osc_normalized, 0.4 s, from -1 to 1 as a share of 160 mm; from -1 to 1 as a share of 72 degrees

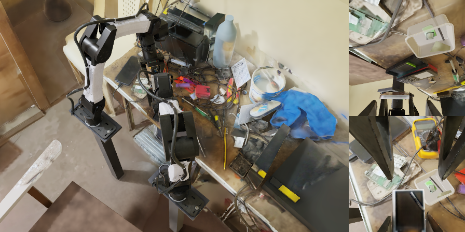R 239 96 90, 39 63 -67, 85 -53 0, 35. L 276 141 107, -27 -47 -84, 85 -53 2, 48. Camera -286 -451 1211, 38 32 -87, 66 -75 1

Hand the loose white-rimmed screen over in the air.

[0.000, -0.006, -0.003, 0.000, 0.000, 0.000, 0.33, -0.030, -0.051, -0.070, 0.002, 0.001, 0.005, -0.06]
